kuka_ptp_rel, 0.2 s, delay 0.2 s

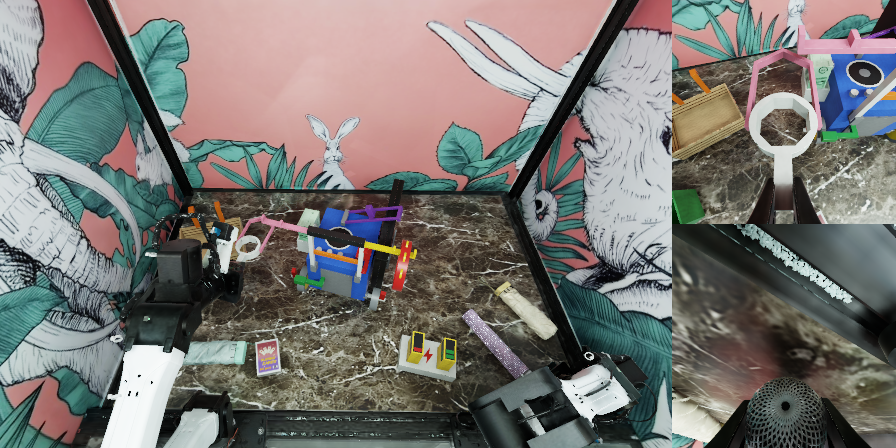R joints -69 56 25 -55 -19 79, 97 -405 35, 33 5 -94, -50 86 -13, 47. L joints -5 47 55 -45 12 9, 269 263 266, 77 -22 -59, -27 -96 0, 12. Camera -122 55 888, 63 0 -77, 0 -100 1

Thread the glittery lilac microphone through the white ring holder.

R: PTP_REL {A1 3.69, A2 -2.31, A3 4.31, A4 -4.37, A5 0.08, A6 -0.89}
R: GRIP(3.0)
L: PTP_REL {A1 1.48, A2 -2.91, A3 -3.57, A4 -0.79, A5 4.71, A6 3.75}
L: GRIP(0.0)
